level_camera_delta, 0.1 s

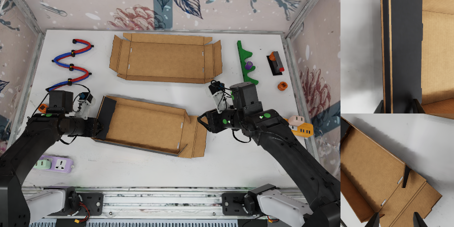R 132 710 279, -56 76 32, 80 39 45, 40. L -247 793 272, 33 90 29, 94 -29 -17, 31. Camera 847, 2 92 38, 100 -2 0

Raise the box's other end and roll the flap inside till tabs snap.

R542505480486531501499 L500500500500500500499
